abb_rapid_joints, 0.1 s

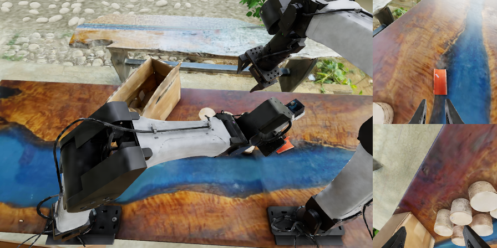R joints 16 111 102 -69 -10 75, 391 -165 145, 14 23 -96, -83 -50 -24, 72. L joints -67 124 89 -1 5 -7, 224 -244 98, 24 -77 -59, -91 -40 15, 26. Camera 12 27 580, 46 0 -89, 0 -100 1
T_ROB_R: MoveAbsJ [16.1,111.4,101.9,-68.8,-10.5,75.2], vmax, fine, tool0;
T_ROB_R: g_MoveTo 71.7;
T_ROB_L: MoveAbsJ [-66.9,124.4,88.7,-1.1,4.9,-7.5], vmax, fine, tool0;
T_ROB_L: g_MoveTo 25.6;

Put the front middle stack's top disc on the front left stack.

Stop;
